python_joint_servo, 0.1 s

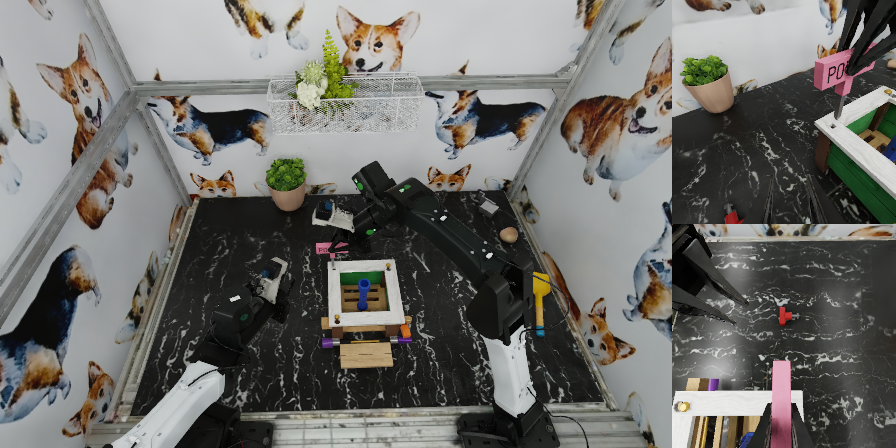R joints 34 121 123 -63 -36 -45, 357 62 230, -2 70 -71, 100 -1 -3, 12. L joints -18 51 19 16 9 6, 297 172 188, 84 -47 -27, -50 -86 -7, 24. Camera -130 61 891, 64 -1 -76, -3 -100 -1
right.servo_j([0.598, 2.108, 2.145, -1.097, -0.632, -0.781])
right.gripper.move(0.012)
left.servo_j([-0.323, 0.883, 0.333, 0.280, 0.162, 0.113])
left.gripper.move(0.024)

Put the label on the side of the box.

right.servo_j([0.594, 2.083, 2.077, -1.032, -0.629, -0.785])
right.gripper.move(0.000)
